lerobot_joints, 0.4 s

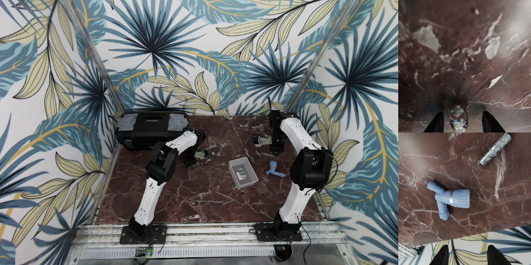R joints -1 112 100 -82 15 -70, 355 -357 142, -9 -25 -96, 94 -35 0, 38. L joints -31 134 105 -73 -11 42, 356 128 17, -9 26 -96, -96 -27 2, 40. Camera -91 64 896, 61 -2 -79, -2 -100 1
{"right_j1.pos": -1.4, "right_j2.pos": 111.8, "right_j3.pos": 100.3, "right_j4.pos": -81.8, "right_j5.pos": 14.5, "right_j6.pos": -70.5, "right_grip.pos": 42, "left_j1.pos": -30.8, "left_j2.pos": 133.8, "left_j3.pos": 105.3, "left_j4.pos": -73.3, "left_j5.pos": -10.7, "left_j6.pos": 41.5, "left_grip.pos": 43}

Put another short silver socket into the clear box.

{"right_j1.pos": -1.4, "right_j2.pos": 111.8, "right_j3.pos": 100.3, "right_j4.pos": -81.8, "right_j5.pos": 14.5, "right_j6.pos": -70.5, "right_grip.pos": 42, "left_j1.pos": -30.5, "left_j2.pos": 134.1, "left_j3.pos": 105.7, "left_j4.pos": -72.4, "left_j5.pos": -10.4, "left_j6.pos": 40.7, "left_grip.pos": 21}
